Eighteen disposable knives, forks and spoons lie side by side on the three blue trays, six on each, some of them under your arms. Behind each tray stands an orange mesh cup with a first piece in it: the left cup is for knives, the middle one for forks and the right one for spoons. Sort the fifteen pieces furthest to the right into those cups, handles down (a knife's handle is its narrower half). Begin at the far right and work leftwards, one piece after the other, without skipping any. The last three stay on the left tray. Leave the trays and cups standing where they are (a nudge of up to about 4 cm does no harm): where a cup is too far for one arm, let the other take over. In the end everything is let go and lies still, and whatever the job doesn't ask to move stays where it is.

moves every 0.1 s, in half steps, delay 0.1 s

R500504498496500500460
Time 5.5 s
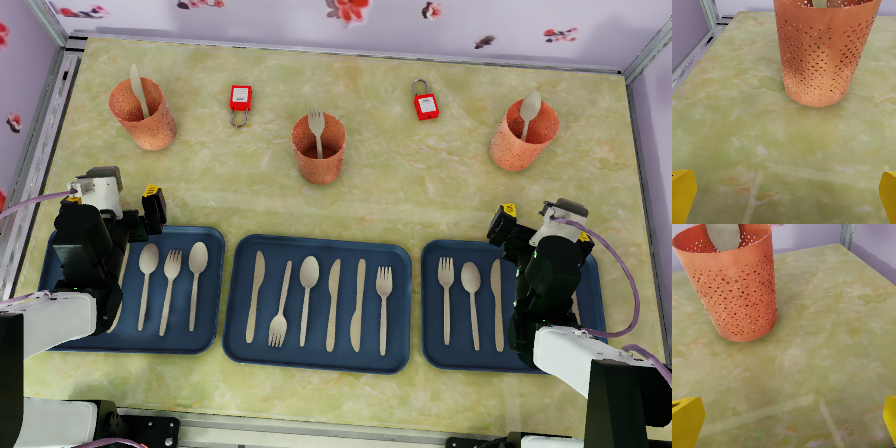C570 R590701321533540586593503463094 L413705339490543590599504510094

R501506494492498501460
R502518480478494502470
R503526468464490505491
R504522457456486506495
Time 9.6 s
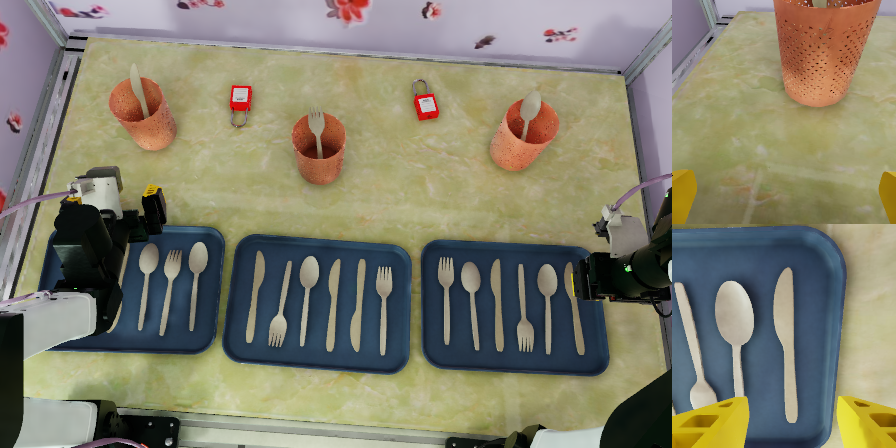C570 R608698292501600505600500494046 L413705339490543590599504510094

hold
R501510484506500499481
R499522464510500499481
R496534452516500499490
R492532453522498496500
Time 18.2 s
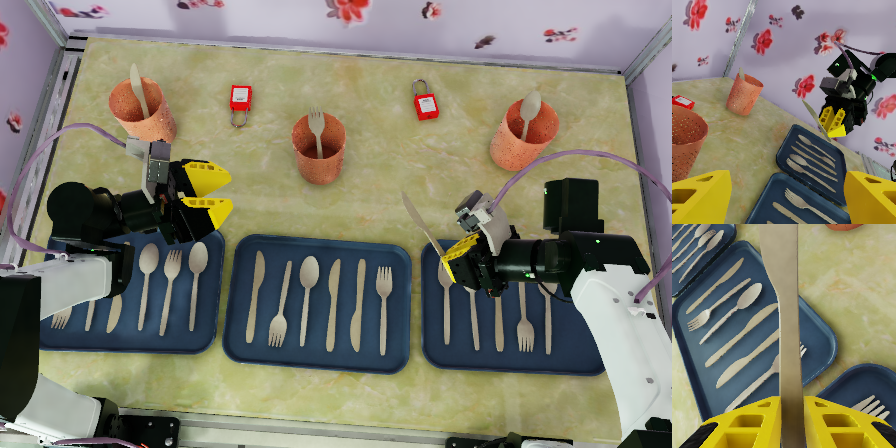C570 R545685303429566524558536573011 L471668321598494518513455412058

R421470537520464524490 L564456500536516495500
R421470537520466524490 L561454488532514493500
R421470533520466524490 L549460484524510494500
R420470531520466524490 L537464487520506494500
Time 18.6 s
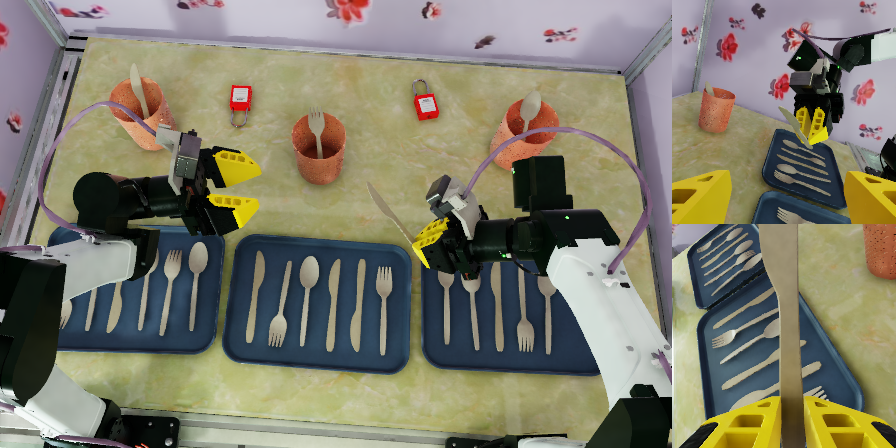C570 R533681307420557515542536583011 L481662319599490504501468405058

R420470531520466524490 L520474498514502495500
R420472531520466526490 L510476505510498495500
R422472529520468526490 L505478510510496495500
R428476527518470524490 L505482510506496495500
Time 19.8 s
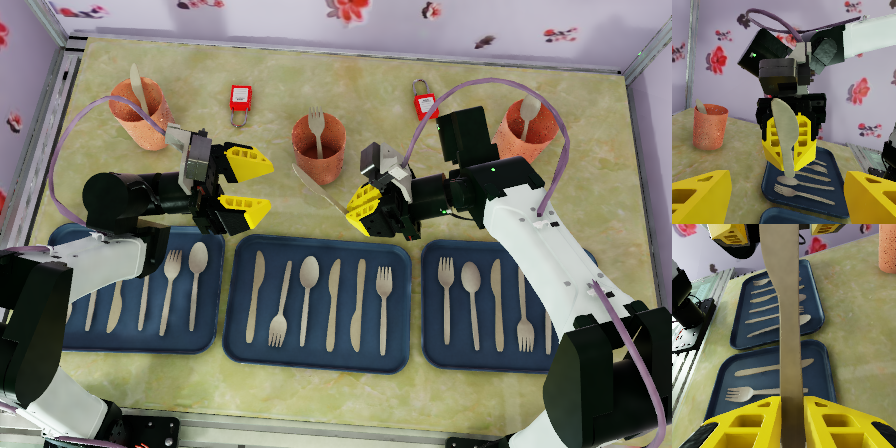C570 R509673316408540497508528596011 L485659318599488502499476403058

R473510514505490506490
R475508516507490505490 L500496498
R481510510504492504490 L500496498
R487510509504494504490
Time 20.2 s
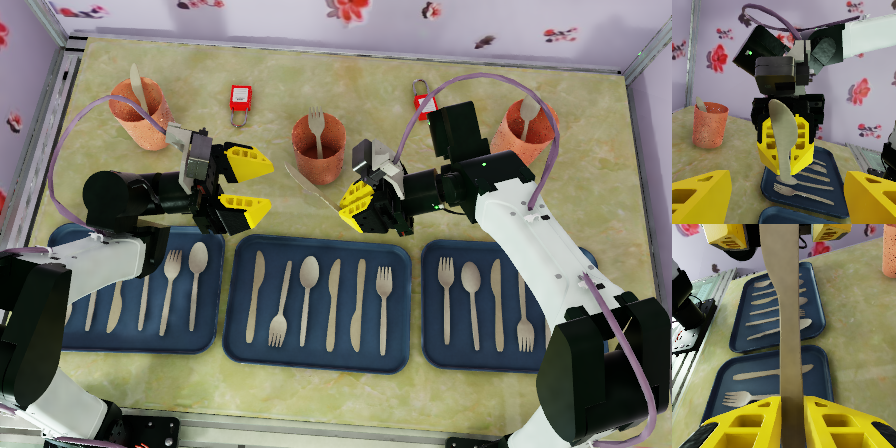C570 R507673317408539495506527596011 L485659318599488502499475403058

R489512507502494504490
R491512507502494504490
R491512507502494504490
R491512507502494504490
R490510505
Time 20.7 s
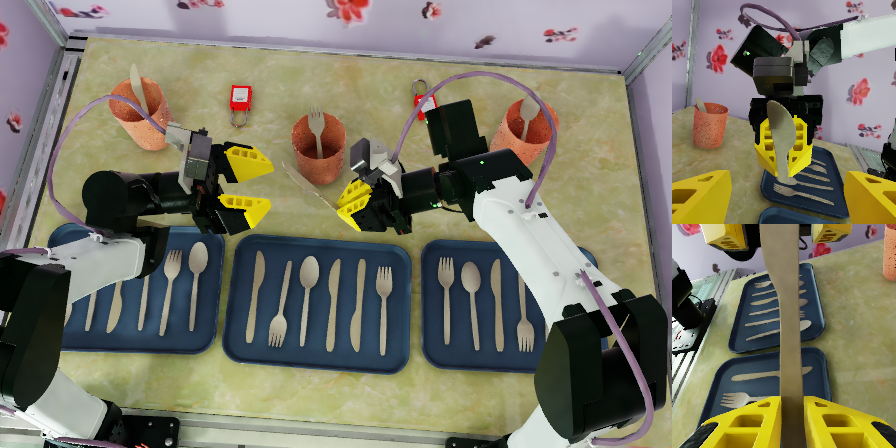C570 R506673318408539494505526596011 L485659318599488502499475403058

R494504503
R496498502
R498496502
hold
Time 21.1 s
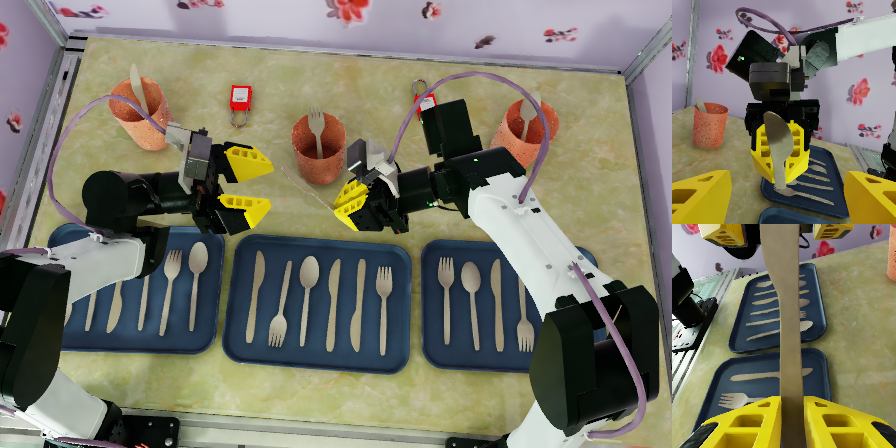C570 R505674318408538493503526597011 L485659318599488502499475403058

hold
hold
L516498501
L528498503
L528498503
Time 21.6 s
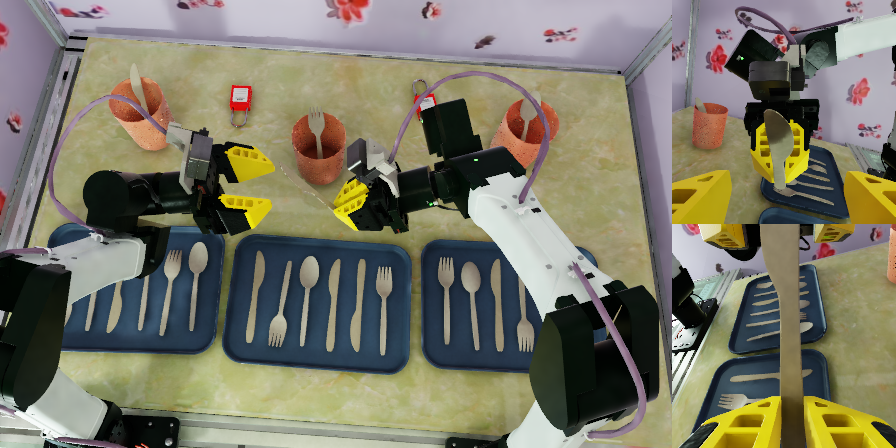C570 R505674318408537493503525597011 L486658318599488501498476403058

L527500508
L521502510
L523500510
L521502508
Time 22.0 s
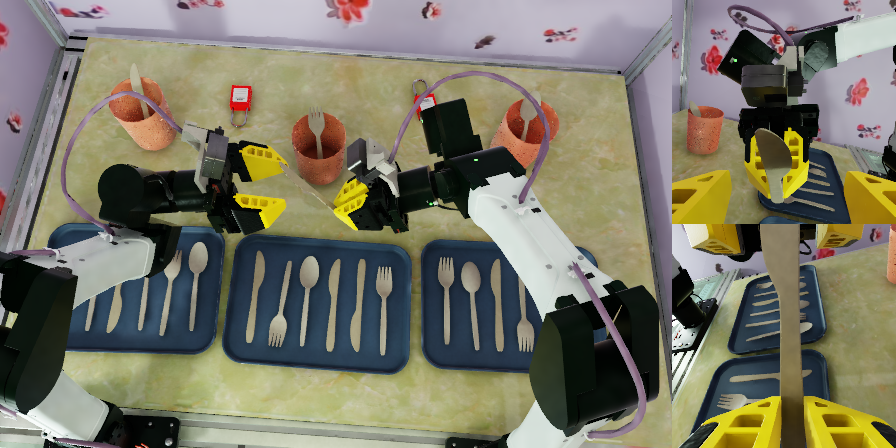C570 R505674318408537493503525597011 L490658318599488500497476403058

L517502509
L515502509496498500476
L517502509496498500476
L517504509498498500487
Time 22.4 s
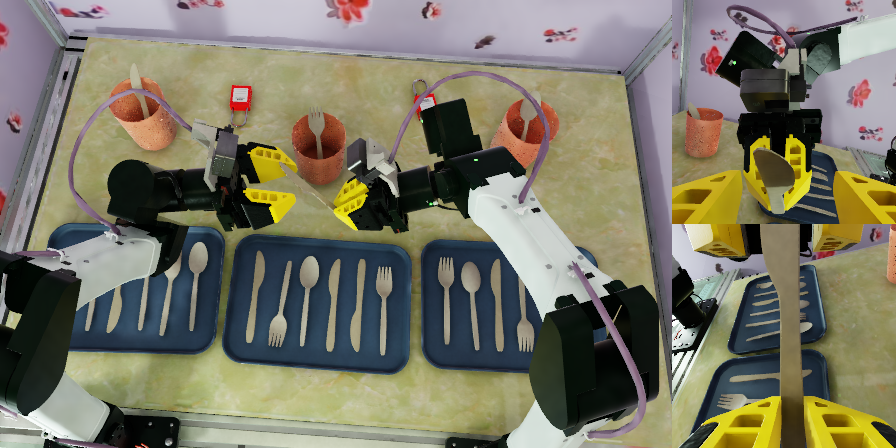C570 R505674318408537493503525597011 L493657318599488500497476403041

L513506507
L507508507
L503510508
L503510506
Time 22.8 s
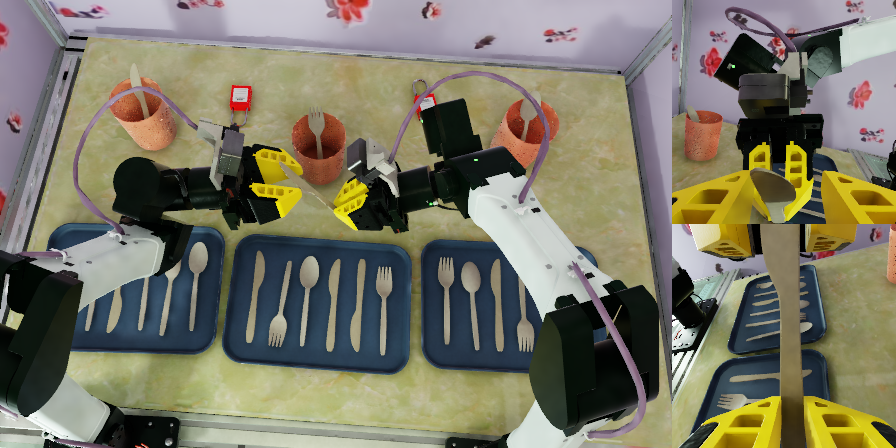C570 R505674318408537493503525597011 L495657319599488501498476403034

L503510506
L503508506
L502508504496500500466
L502508504496500500466
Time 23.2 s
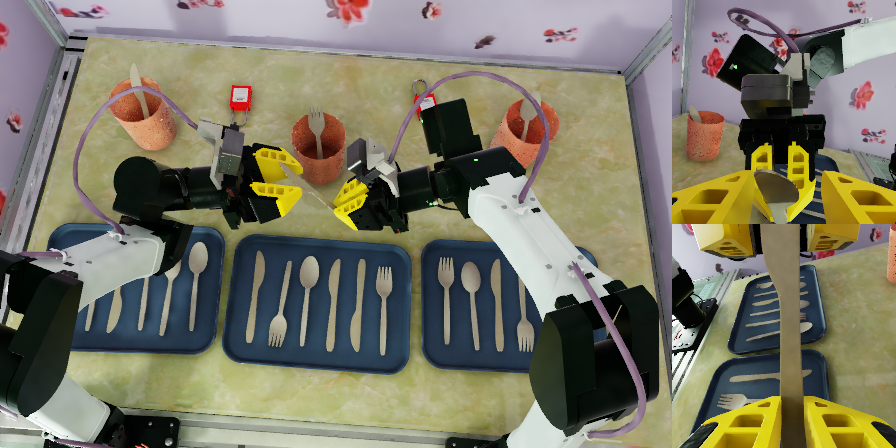C570 R505674318407537493502525597011 L495657319599487502499476403025

L502510500498500500485
L502510498498502500485
L502510498498502500485
L502510498
L502508498
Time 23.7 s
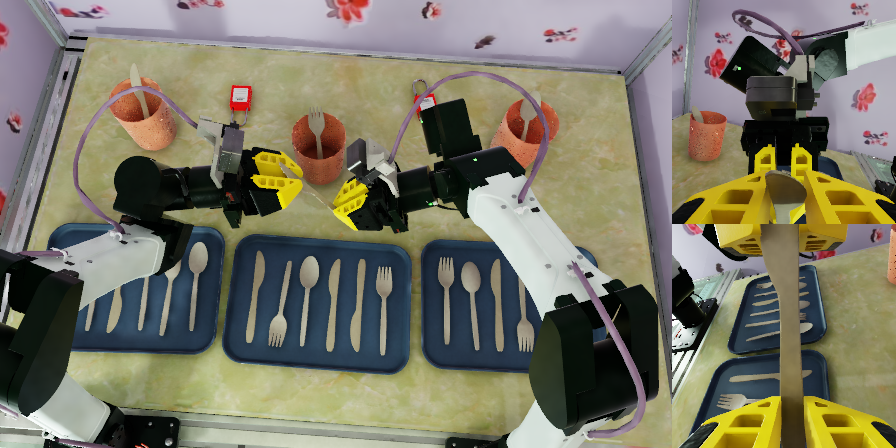C570 R505674318408537493502525597011 L495657320599487502499476403016

L502506498
L502506498
L502504498
L500504496
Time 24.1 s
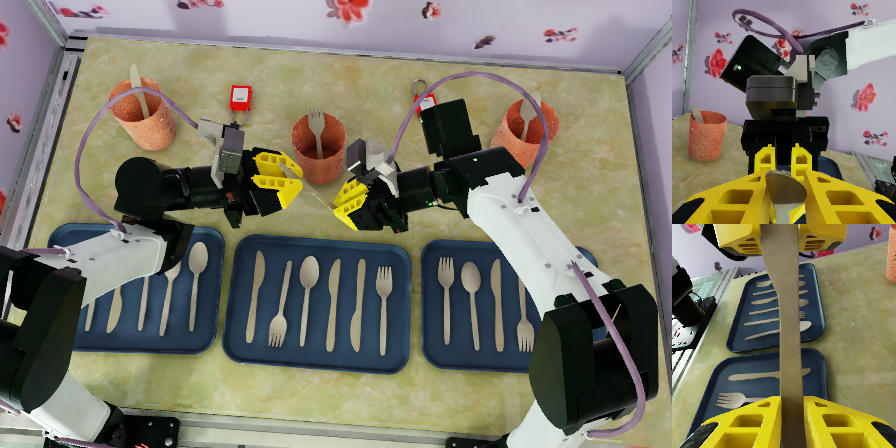C570 R505674319408538493503525597011 L495657320599487502499476403016

R500496498 L502504496
R500496498 L502504496
R500496498 L500504496
R500496498 L500504498
L500504498
R500496498 L500502498
R500496498 L500502498
R500496498 L500502498
hold
R500496498498500502522
R500496498498500502522
R502498498500500502518
L494496503
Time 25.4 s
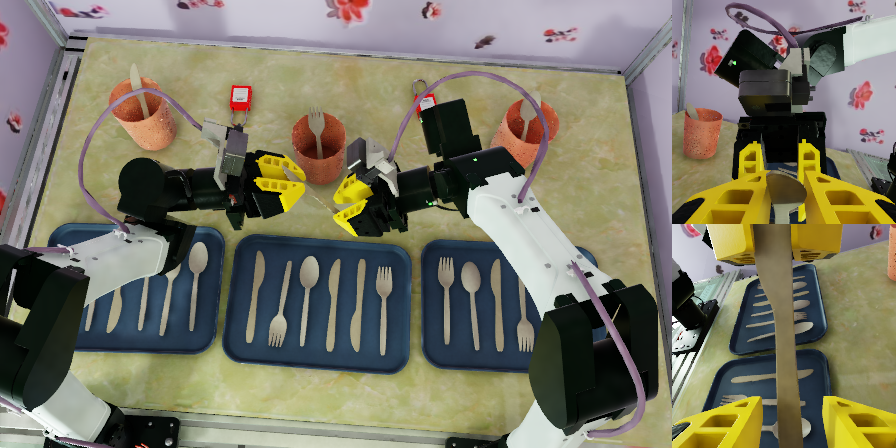C570 R505674318407537492503527596031 L496658319599487500497475403016

L487496511500494502490
R504502500 L482498518498492504490
R516498499 L465502531497484510490
R528494495504498498500 L448502545497478514490
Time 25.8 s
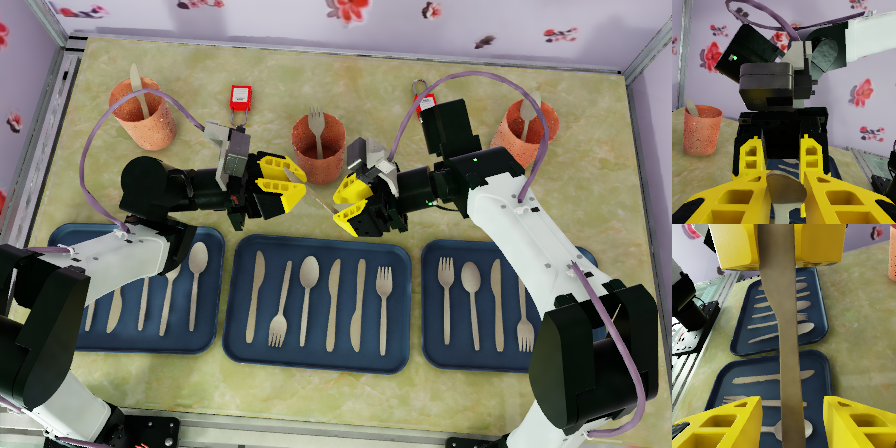C570 R505674318407537492503528596032 L496660319599489501498474404016

R551488491500498496500 L433496554500472518490
R569480488495498494500 L429492555502470518490
R582476495493504491515 L430492552502470520490
R584484492489508487515 L431490556500470520490
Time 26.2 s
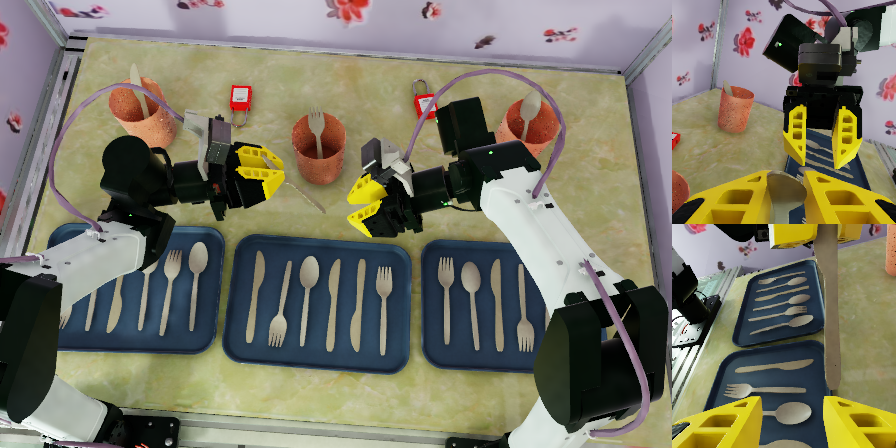C570 R511673318408538493504527596035 L487664327599499513512471405016

R583504490482514480509 L427484559502468522490
R584514492479518472500 L425478559506466522490
R584520494481524466500 L425472557508468521490
R586520496480526462500 L425468555510468521490
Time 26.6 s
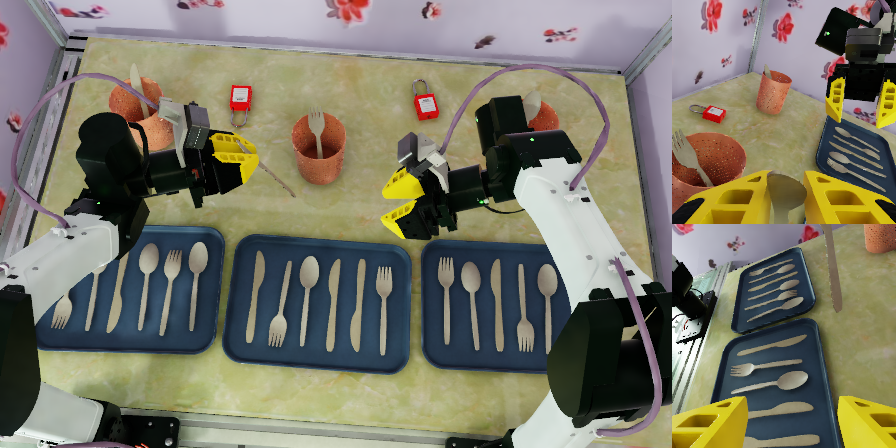C570 R524673319410544497514534593047 L477667335596509526527470409016

R586520492480530462500 L423462555510468521490
R589526486475534462500 L422456551512468521490
R589534480471538462500 L422452551512470521490
R590540478468540461500 L420452549512470521490
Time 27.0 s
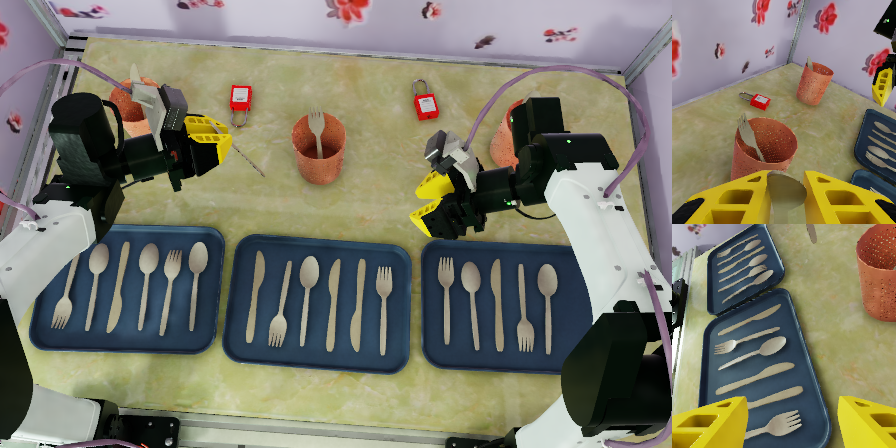C570 R535675319418556507532536588047 L466667344590519539543474414016

R588544474468540461500 L420452549512470523490
R588542476470542460500 L420454547510470523490
R590544474470542460500 L420454547510472523490
R590542478472544458500 L418456548510472525490
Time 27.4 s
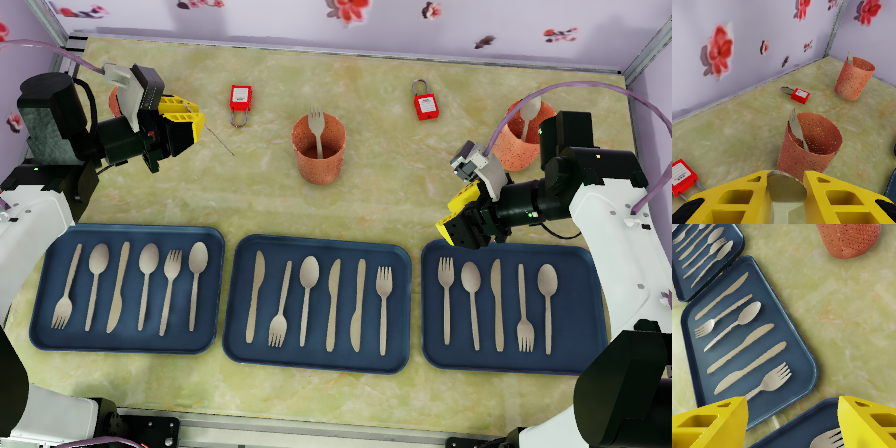C570 R547680316429569513553541575047 L456665351582527551556480420016

R593542480474544458500 L416462550508472525490
R592542478476544458500 L416470550504470526490
R594542477476546458500 L416478552502470524490
R596542477476546458500 L414486552498470524490
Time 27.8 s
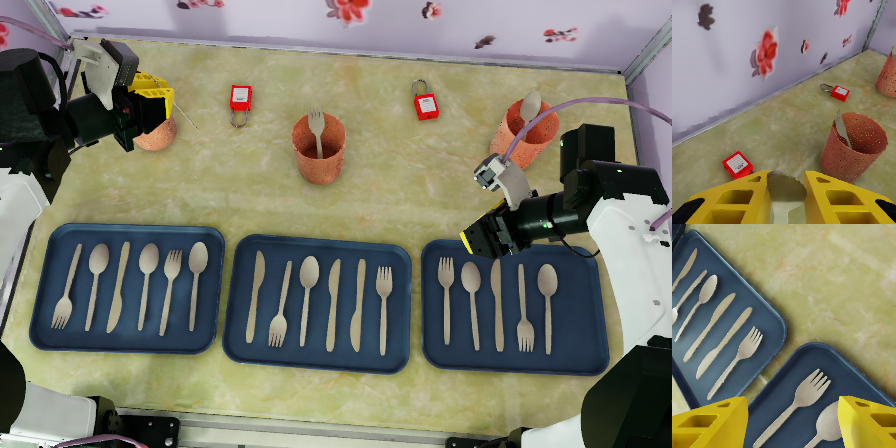C570 R558685313444581516572539557047 L445660359572534561567490427016

R597540479478546458500 L412490552498470524490
R596540477478548456500 L410488550498470526490
R596540477478548456500 L410488548496468524490
R598538475478548456500 L412488550496466522490
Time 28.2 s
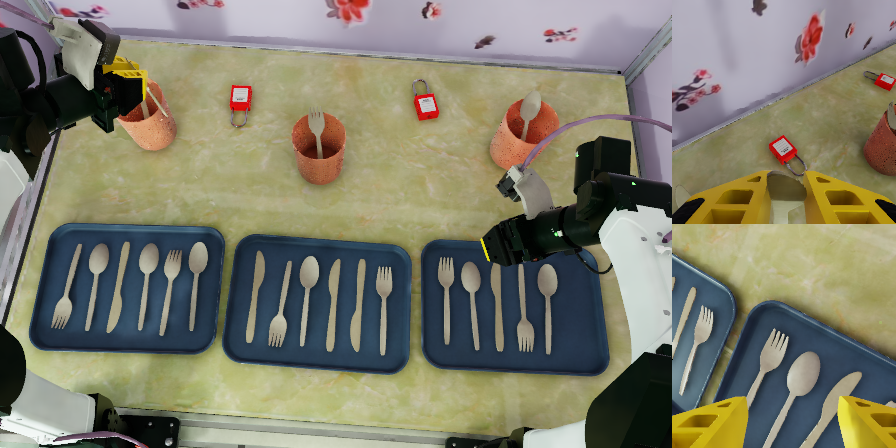C570 R570691309461591516588532536047 L434660366559542569577497436016

R598538473478546458500 L418496552495470516490
R598540469478546460500 L425504555495472512490
R596532473480546456500 L440526546491476507490
R594526477482546453500 L453542534488480503490
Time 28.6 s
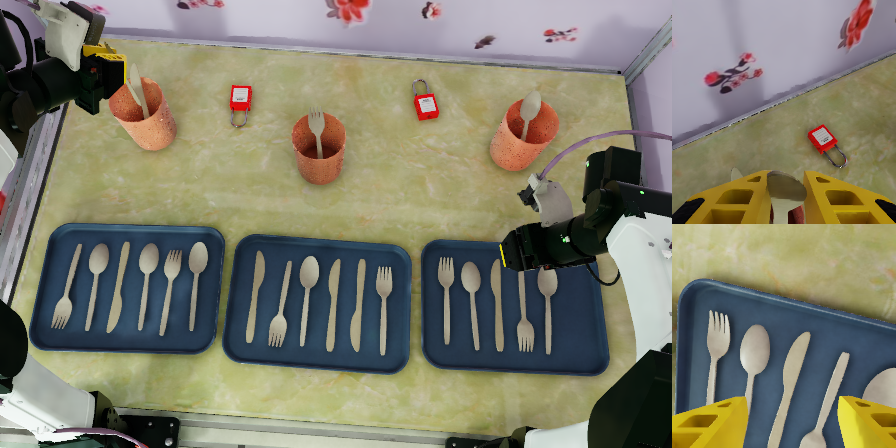C570 R580696305478597512597520515047 L425663374547550573584501445016

R588528478482542457500 L466552523486482499490
R586536470479540464500 L472554519486484497490
R568532472481530472500 L475532514490486497490
R552536473480522480500 L481534512490486495490
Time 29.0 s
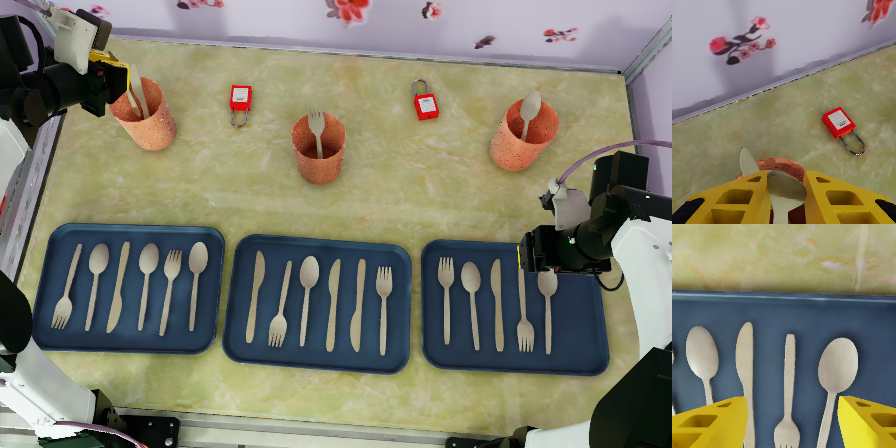C570 R589698303493599510600507496047 L422673376543556571586497450016

R538538475481514486500 L483534510491488495490
R536540473479512490500 L485538509490488495490
R532534475483508489500 L487530507492490497490
R528526479485506489500 L488528505494492497490
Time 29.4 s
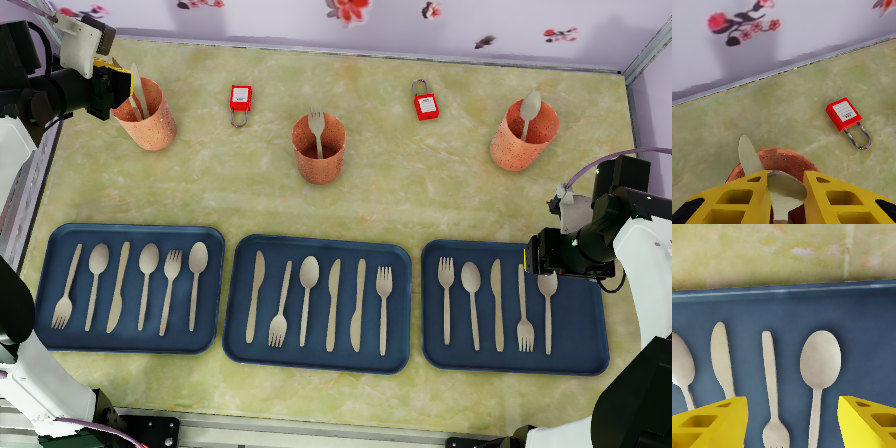C570 R592701302496600506599504490047 L421679377542560569588494452016

R524520482487504489500 L488524503494492497490
R523518484487504489500 L488526503494492497490
R523518484487504489500 L490528503494492497490
R523518484489504489500 L490526503494494497490
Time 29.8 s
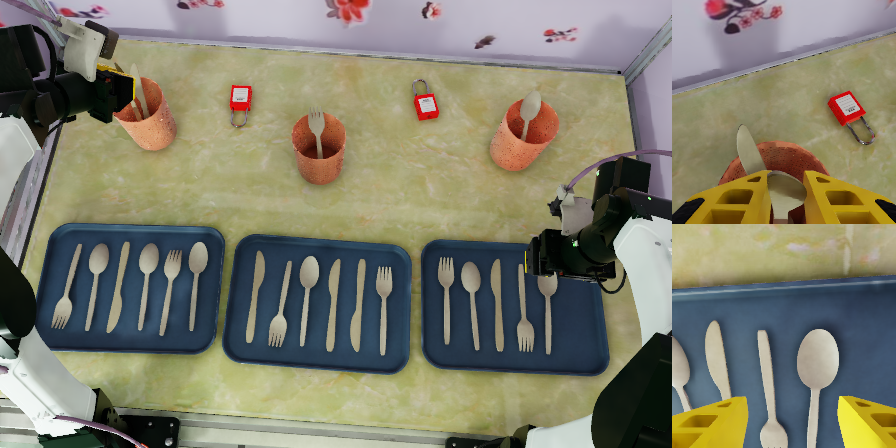C570 R592702301496600505599504490047 L421682377541561567588492453016

R521514484489504491500 L488522505496494498490
R515508489493504493500 L490518505496494498490
R509504493495502494500 L490518505498494498490
R503502494 L490512505498494498490
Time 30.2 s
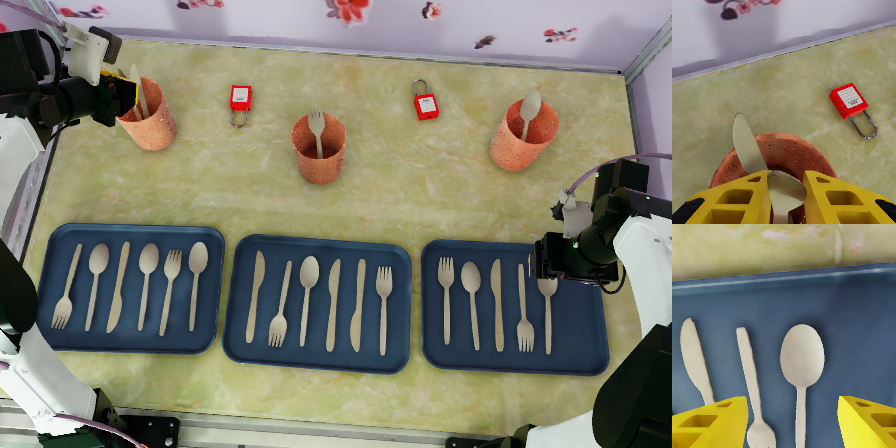C570 R595703300501600501599500488047 L421685377541563566588491454016

R500500496 L490510505498494498490
R498500496 L490506505500494498490
L490504505500494498490
L490502505500494498490
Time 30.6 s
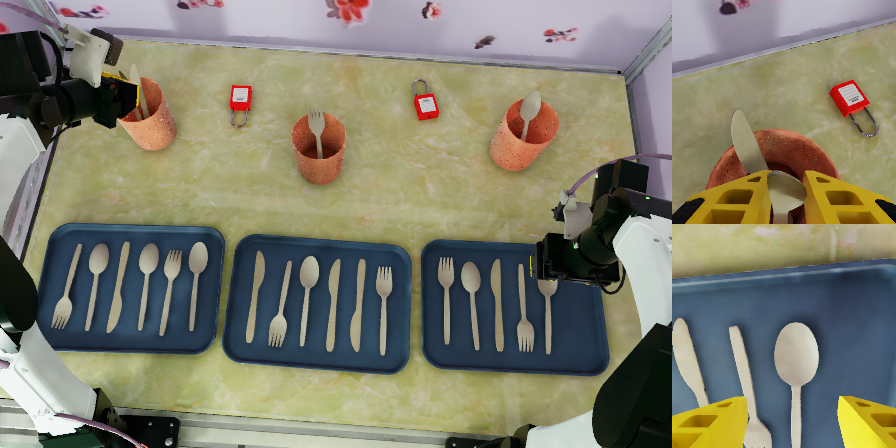C570 R595704300502600500599498487047 L421686377541564565588490454016

L490502505500494498490
L490502505
L492502505
L496500504
L498498504
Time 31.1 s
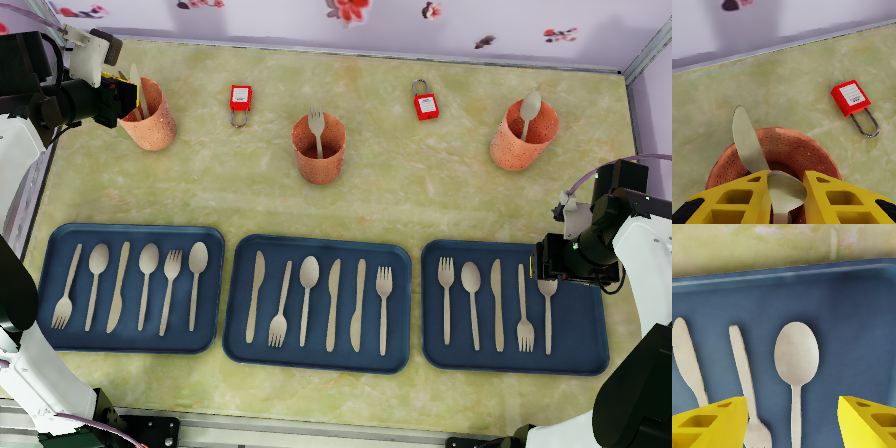C570 R595704300502600500599498487047 L420687377541564565589489456016

L498496504
L498496504
L500498502
L500498502
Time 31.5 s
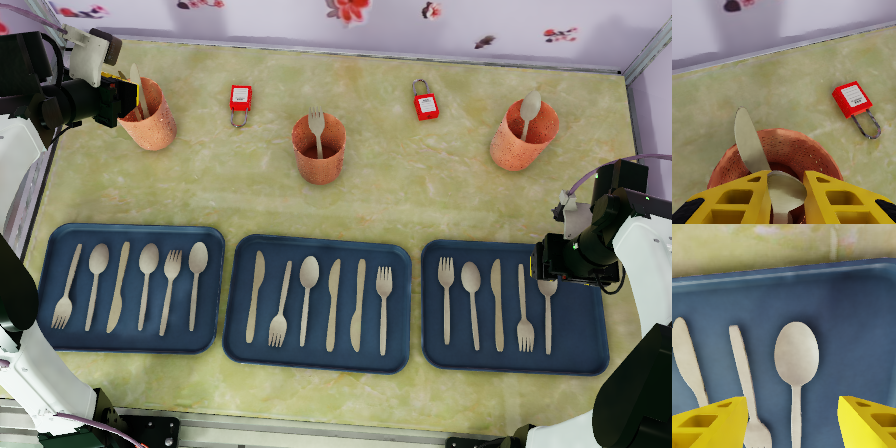C570 R595704300502600500599498487047 L420687377541564566589489456016

hold
hold
hold
R502518498 L500498500500500500523
R506536497 L500498500500500500523
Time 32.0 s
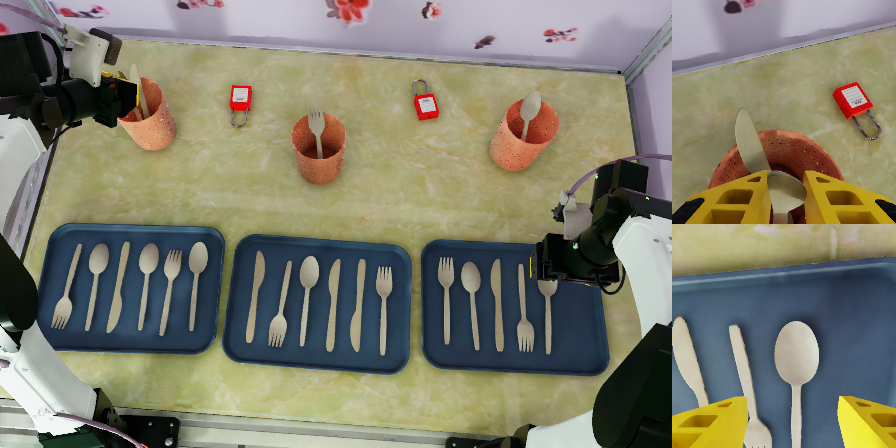C570 R595704299502600500599498487047 L420687377540563566589489456017

R508556501 L500498500500500500519
R513566513
R514560521508500499500
R512546525510500497500
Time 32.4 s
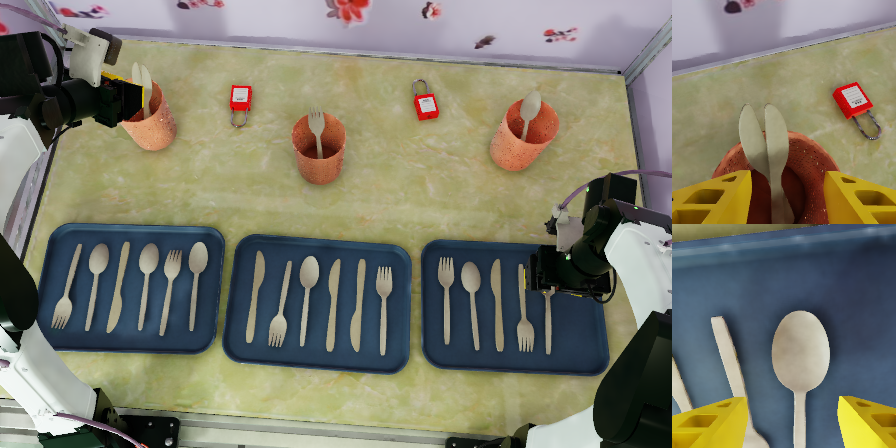C570 R595712296500600495599499487047 L420687377540563566589489456037

R512528527512500497500 L497490492
R510520527512498497500 L495484486
R510518523510498497500 L485462471
R508518519508498499500 L474438454500498502500
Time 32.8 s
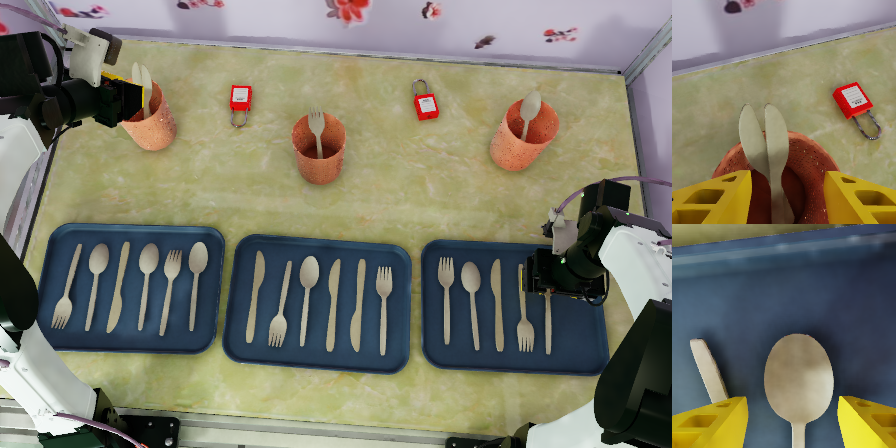C570 R595716297501600497599499486047 L420687377540563566589489456037

R508516517 L473432450
R507514515 L480428434504494504513
R507512515 L489436421507490507513
R505512514 L498462408505484508507
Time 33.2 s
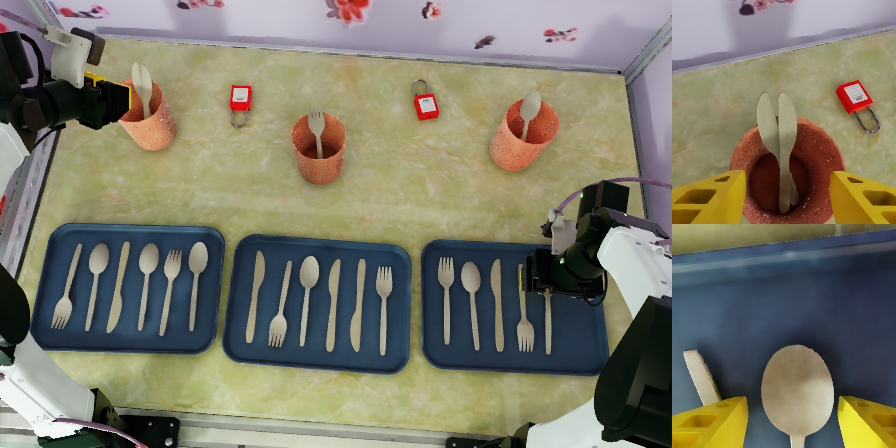C570 R596717297501600498599499486047 L416682372538564567591490459046

R505512514 L496470414507480509500
R505512514 L499478424511478509500
R505510514 L500480432513478509500
R505512514 L506482437513480509500
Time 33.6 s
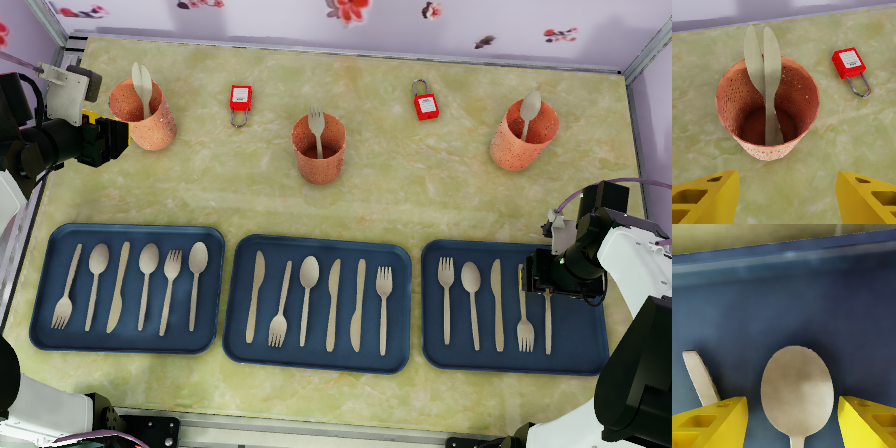C570 R596717297501600498599499486047 L415684356530567568594492467050

R505510512 L511482441513484507500
R505510512 L511486443513484507500
R505510512 L511490441512484505500
R505510512504498498460 L513494441510484505500
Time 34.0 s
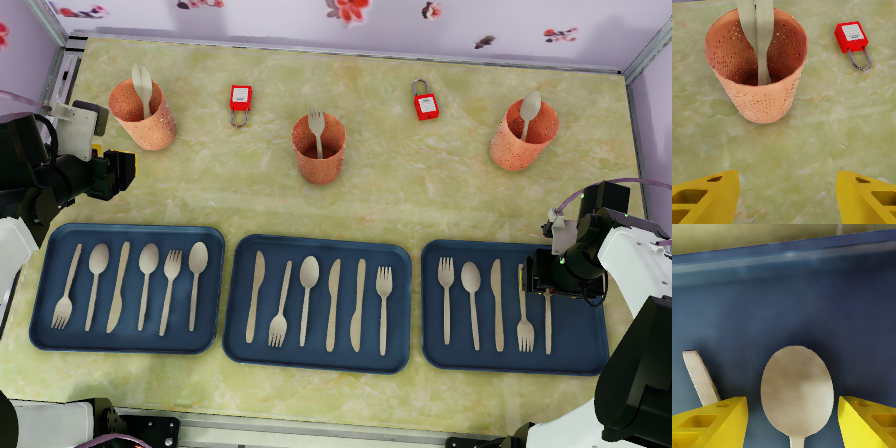C570 R596717297501600498599499486047 L417688345522568569597494474050

R505510512502498498460 L513494441510484505500
R503510508502498500470 L513496443510486505500
R503510508502498500470 L513498443510486505500
R503498508502498500470 L519500444510494505500
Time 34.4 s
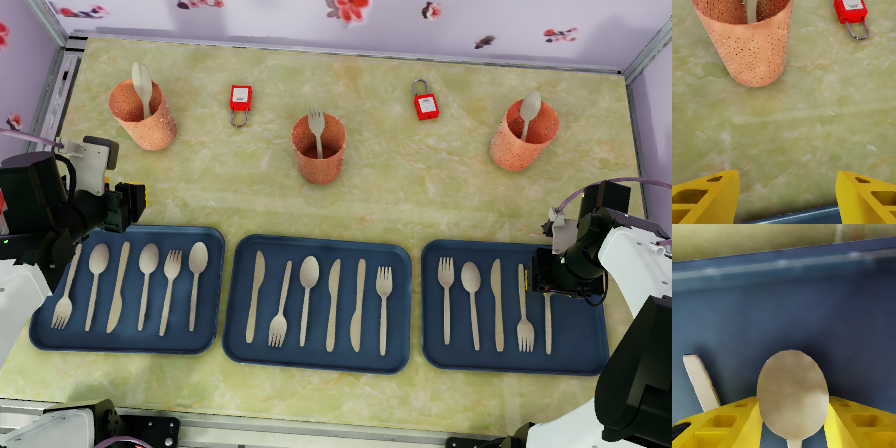C570 R596717298501600499599499486031 L420693334517569570598496480050

R503488508 L522498450510498503500
R503486508 L517492466510500501500
R503472508 L511486483510500501500
R505460510 L507482493510500501500
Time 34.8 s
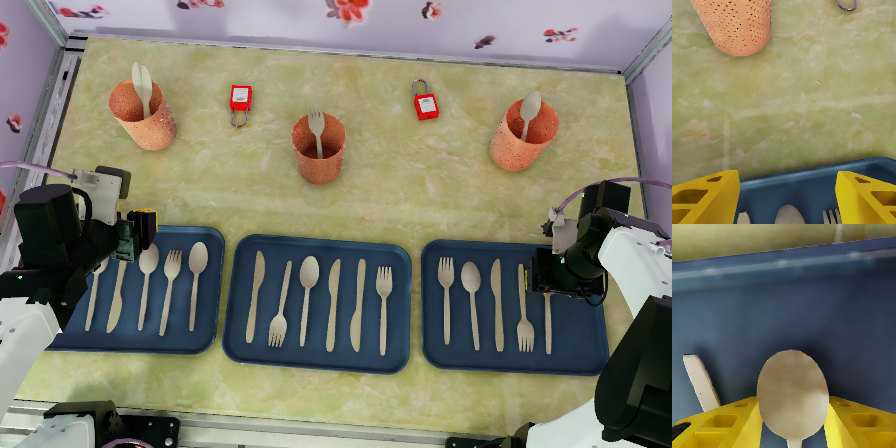C570 R596717298501600499599499486031 L423696325517570570598497480050

R505452510 L507480493510500501500
R503444510 L507480493510500501500
R503450508 L506478495510500501500
R501450506 L502478500510500501500
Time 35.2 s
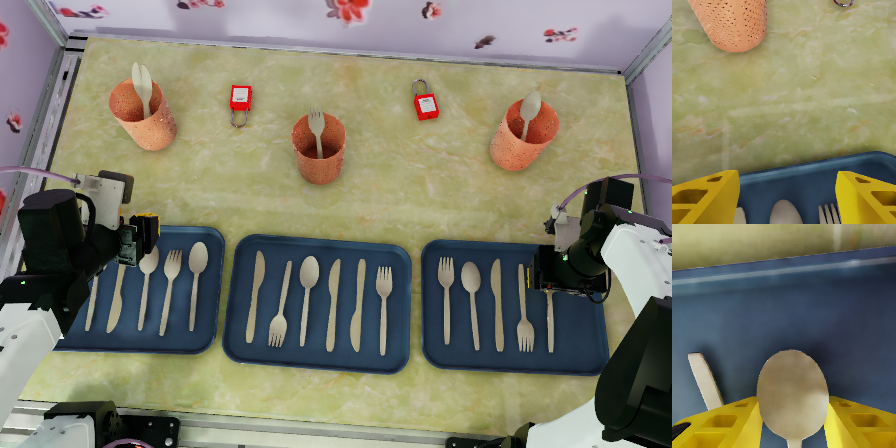C570 R596715298501600499599499486031 L424697324517570570598497480050

R500448504 L502478500510500501500
R501442506 L502478500510500501500
R501440508 L502478500510500501500
R503438508506500497490 L502480502508500501500
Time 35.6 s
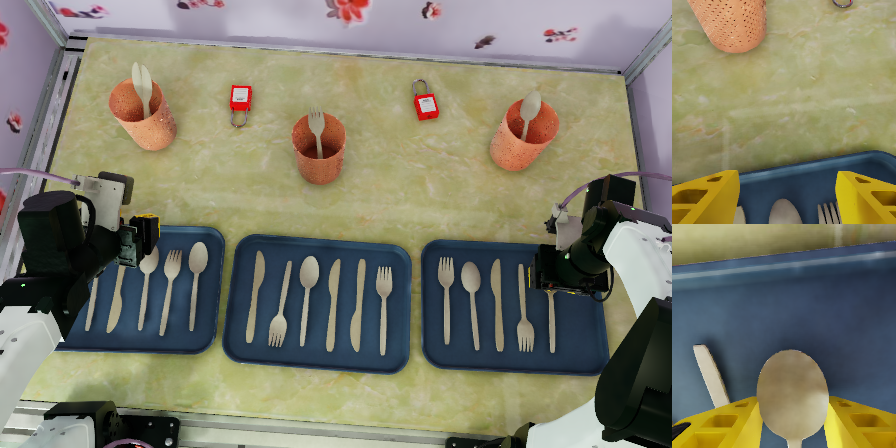C570 R596714298500600497599499486031 L424696324517569570598497479050

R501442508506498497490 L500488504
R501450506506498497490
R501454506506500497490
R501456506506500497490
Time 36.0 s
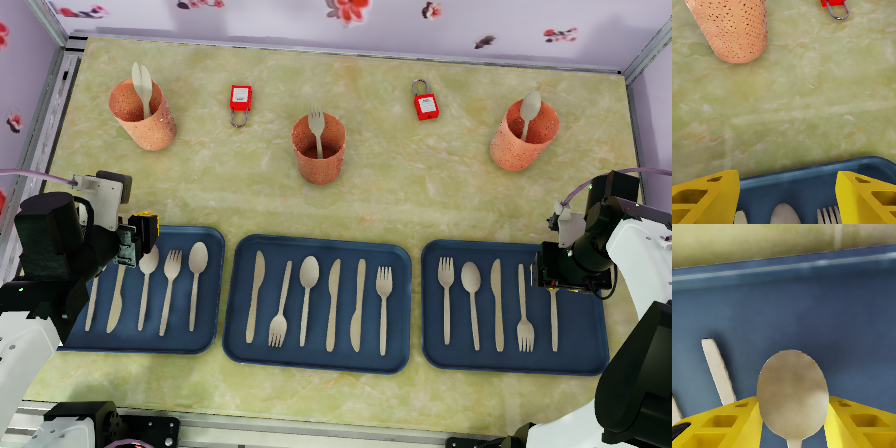C570 R596712298500600497599499486031 L425694324517567572598498479050

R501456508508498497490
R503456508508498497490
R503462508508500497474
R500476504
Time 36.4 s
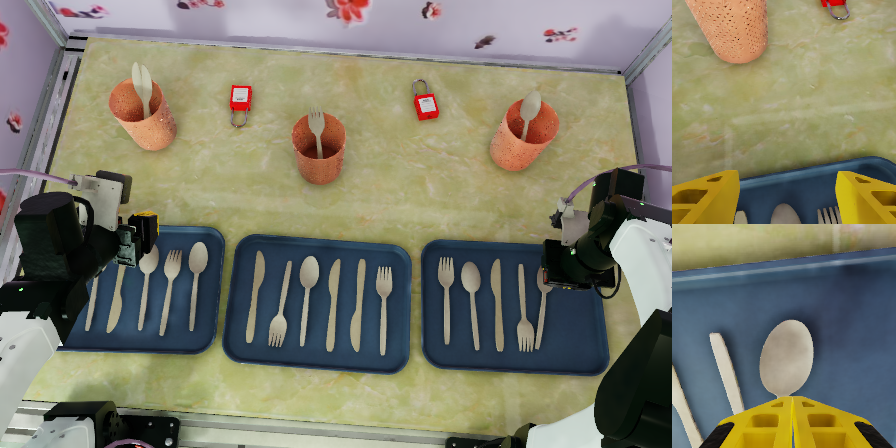C570 R597708299501600500599499486000 L424694324517567572598498479050

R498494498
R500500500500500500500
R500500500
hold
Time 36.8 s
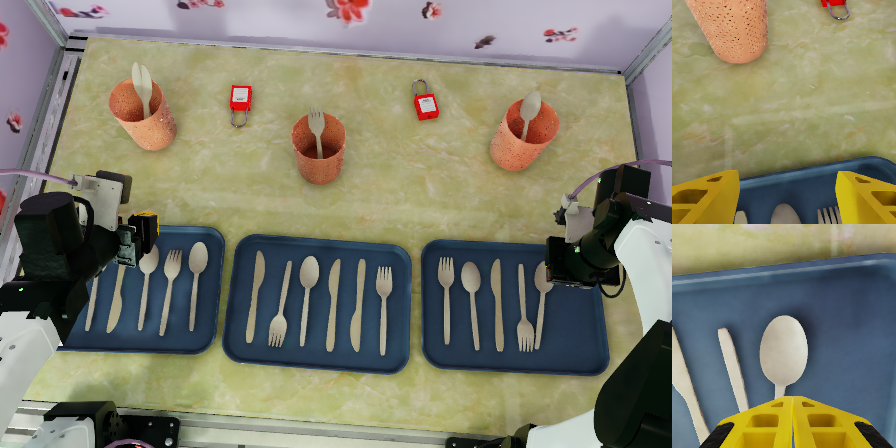C570 R597706299501600501599499486000 L424694324517567572598498479050

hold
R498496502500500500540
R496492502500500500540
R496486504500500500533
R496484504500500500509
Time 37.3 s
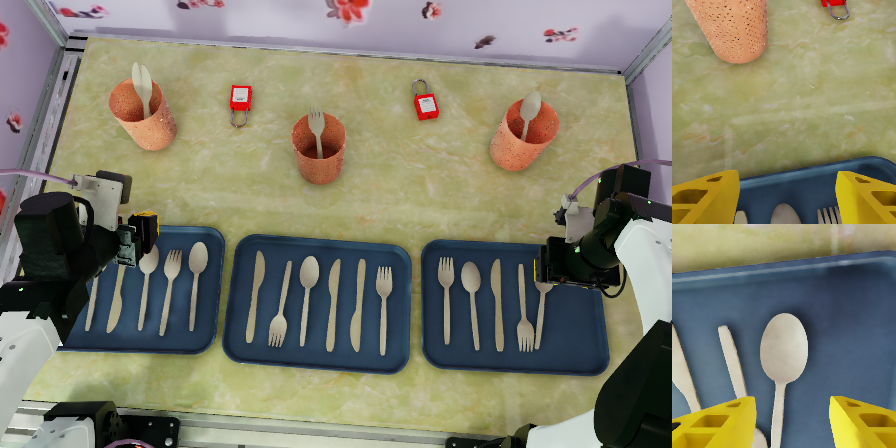C570 R596705299501600500599499486040 L424694324517567572598498479050

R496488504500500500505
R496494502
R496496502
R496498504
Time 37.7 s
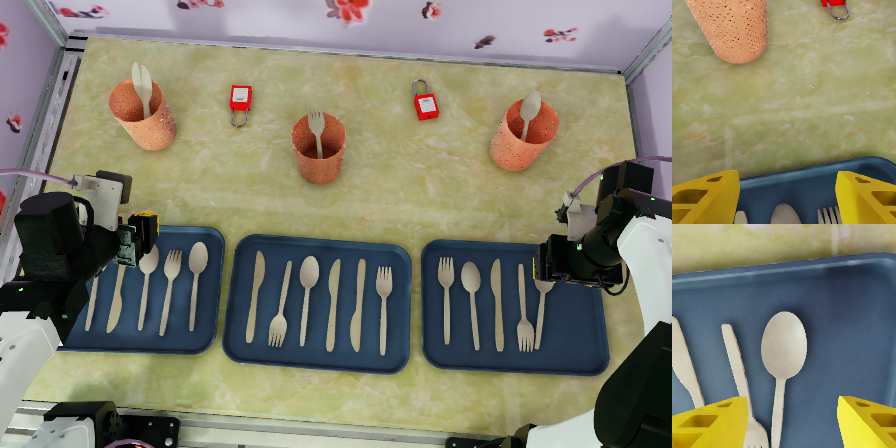C570 R596704299501600499599499486047 L424694324517567572598498479050

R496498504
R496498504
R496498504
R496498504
